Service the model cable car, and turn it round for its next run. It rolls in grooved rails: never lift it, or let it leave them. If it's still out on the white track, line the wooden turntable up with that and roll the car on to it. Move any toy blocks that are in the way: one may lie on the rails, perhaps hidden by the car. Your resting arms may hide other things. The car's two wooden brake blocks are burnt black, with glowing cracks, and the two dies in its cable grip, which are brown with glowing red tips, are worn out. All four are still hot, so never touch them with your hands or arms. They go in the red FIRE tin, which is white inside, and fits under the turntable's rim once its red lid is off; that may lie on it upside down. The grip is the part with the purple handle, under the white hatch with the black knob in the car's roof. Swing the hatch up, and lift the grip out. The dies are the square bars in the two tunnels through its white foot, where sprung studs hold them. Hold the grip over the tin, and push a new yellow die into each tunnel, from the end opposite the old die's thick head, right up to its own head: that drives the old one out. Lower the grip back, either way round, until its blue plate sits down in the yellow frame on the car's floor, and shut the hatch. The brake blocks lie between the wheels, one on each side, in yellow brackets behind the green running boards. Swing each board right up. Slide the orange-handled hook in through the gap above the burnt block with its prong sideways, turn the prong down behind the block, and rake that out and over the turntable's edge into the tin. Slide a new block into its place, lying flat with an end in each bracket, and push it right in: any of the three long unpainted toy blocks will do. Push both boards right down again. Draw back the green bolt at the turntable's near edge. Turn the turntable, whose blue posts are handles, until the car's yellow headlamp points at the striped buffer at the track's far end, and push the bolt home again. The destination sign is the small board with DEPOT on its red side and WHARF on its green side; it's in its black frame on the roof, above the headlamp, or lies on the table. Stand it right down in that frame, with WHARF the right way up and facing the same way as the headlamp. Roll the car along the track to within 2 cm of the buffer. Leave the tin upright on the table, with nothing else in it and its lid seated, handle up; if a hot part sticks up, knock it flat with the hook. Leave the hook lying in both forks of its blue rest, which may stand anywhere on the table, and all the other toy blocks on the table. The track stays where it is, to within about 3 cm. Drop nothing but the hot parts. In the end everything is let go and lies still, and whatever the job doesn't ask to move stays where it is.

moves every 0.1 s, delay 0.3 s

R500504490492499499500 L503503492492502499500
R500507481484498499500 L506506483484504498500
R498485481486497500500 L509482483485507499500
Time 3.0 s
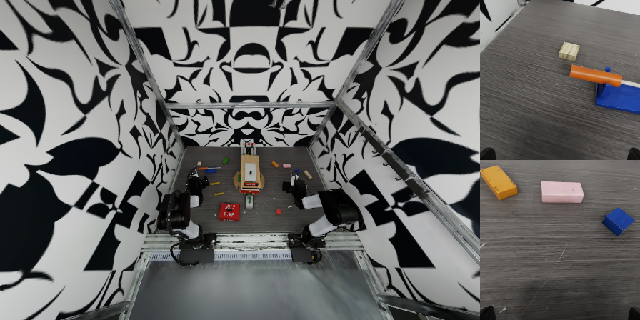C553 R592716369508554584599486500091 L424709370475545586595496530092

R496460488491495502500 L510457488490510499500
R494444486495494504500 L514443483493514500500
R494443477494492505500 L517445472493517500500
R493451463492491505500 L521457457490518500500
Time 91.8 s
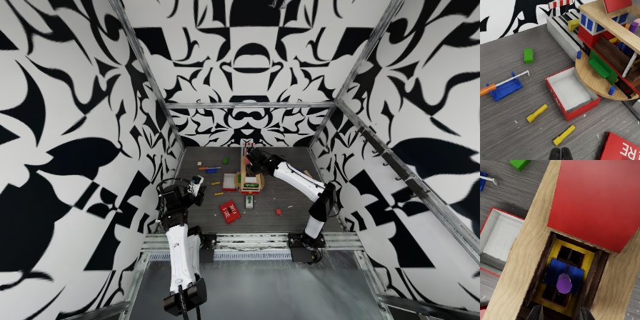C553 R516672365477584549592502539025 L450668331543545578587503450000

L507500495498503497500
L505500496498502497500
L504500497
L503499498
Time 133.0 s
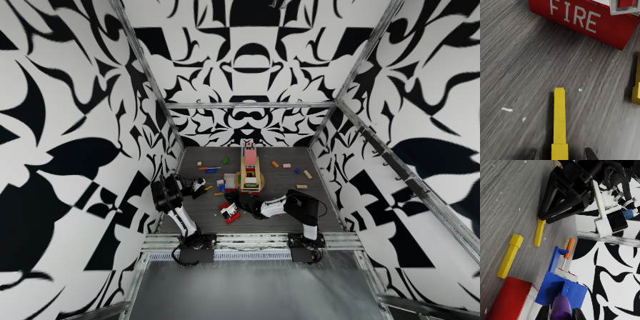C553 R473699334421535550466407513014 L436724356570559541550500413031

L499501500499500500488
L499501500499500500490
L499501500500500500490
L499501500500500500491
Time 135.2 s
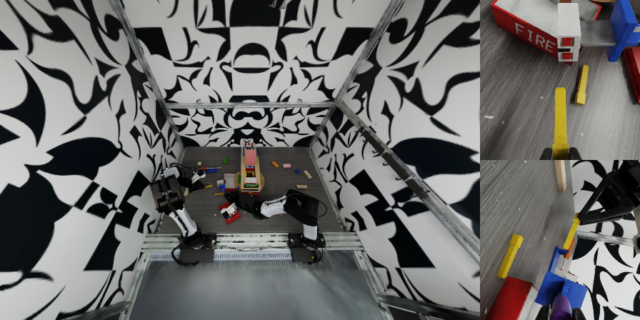C553 R473699334421535550466407513014 L438706351572569512538477410011

L503495495
L504495495
L503495496
L502494497
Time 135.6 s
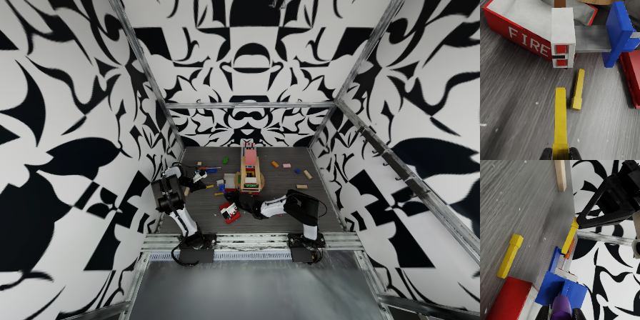C553 R473699334421535550466407513014 L440706351572569511537476410011

L502494499
L501494500
L501496500
hold
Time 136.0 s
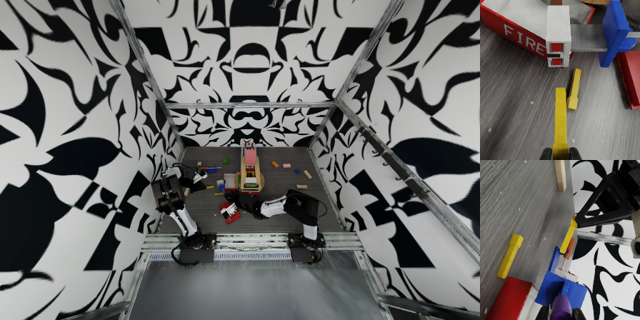C553 R473699334421535550466407513014 L440706350572568510537474411011

hold
hold
L503501506502498499490
L506502510502497498490
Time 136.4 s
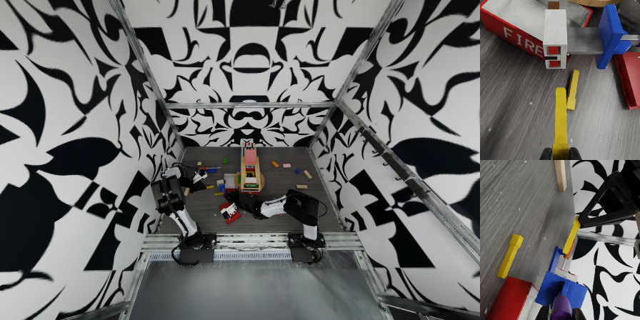C553 R473699334421535550466407513014 L440705350572569510537474411011

L508502511503497499490
L508501511503498499490
L508501508503500500490
L507500507503500500490
L504500506
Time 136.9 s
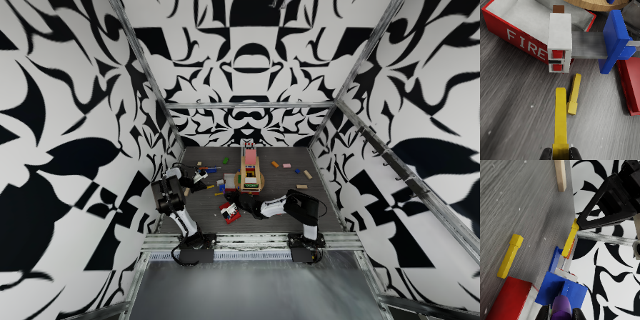C553 R473699334421535550466407513014 L441705351573567512540473412011

L503500506
L501500506503501500490
L501500505503501500490
L501500505503501500490
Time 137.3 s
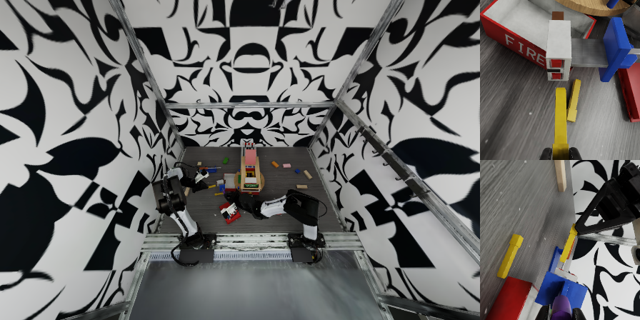C553 R473699334421535550466407513014 L443705351573567512540473412011

L501500505
L501500505
L501500504
L500501503
L500501502
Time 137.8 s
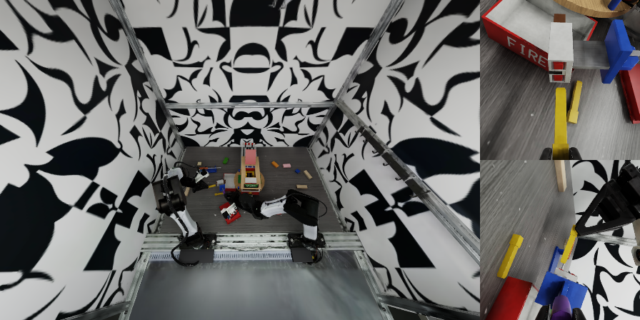C553 R473699334421535550466407513014 L443705352573567513540474412011

hold
hold
hold
hold
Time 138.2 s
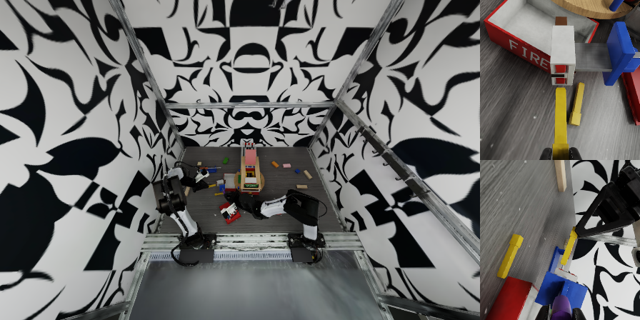C553 R473699334421535550466407513014 L444705352573567514539475411011

L502501501
L504501502
L504501502
L503502502
L502502502
L502502502
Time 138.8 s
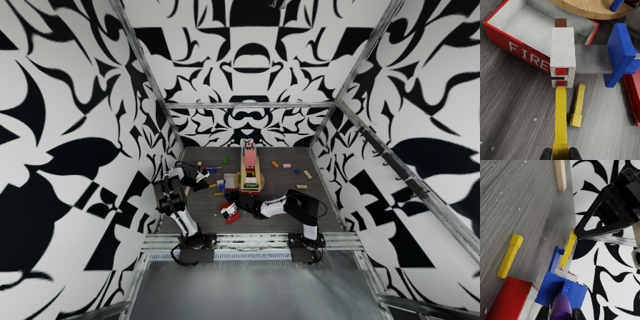C553 R473699334421535550466407513014 L444705353573567514539476411011

L503502502
L504502502
L506502501
L507502500499500500490
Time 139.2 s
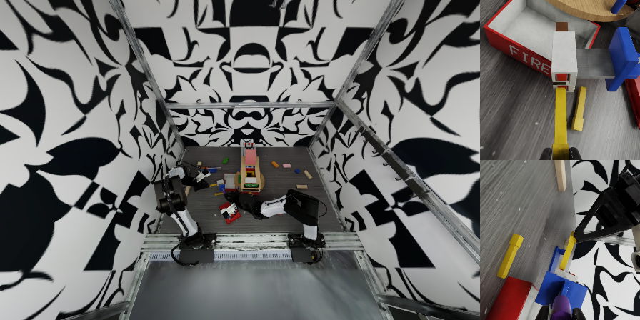C553 R473699334421535550466407513014 L445706354573567514539477411011

L506502499
L504502499
L502502498
L501502498
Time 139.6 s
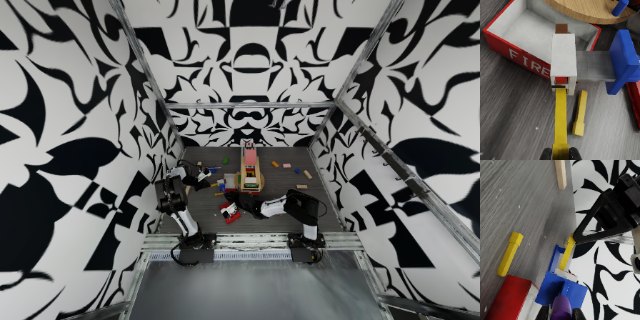C553 R473699335421535550466407513014 L447706354573567514538477411011

L501501498
L501501498
L501501498
L501500498
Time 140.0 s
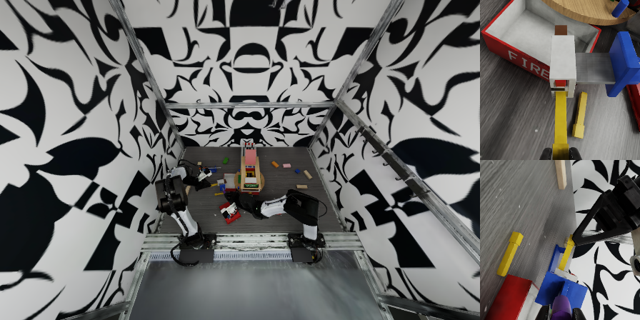C553 R473699335421535550466407513014 L447706354573567513538476411011

hold
hold
hold
hold
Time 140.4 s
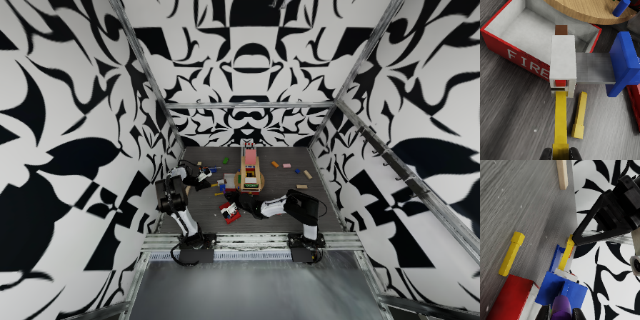C553 R473699335421536550466407513014 L447706354573567514539476411011

hold
L504501503
L508503507499500499490
L511504508
L512504508
L511504507
L510505507
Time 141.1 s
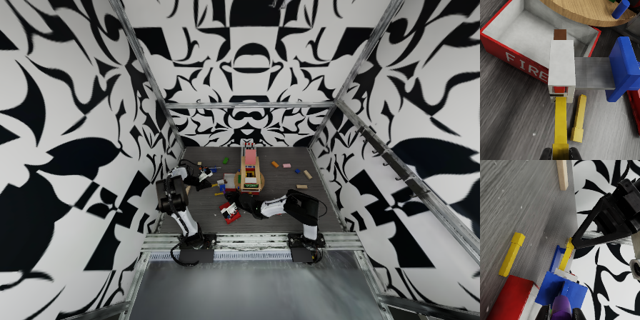C553 R473699334421536550466407513014 L449706355573567513538476411011

L510505506
L510504505
L510504505
L509504505
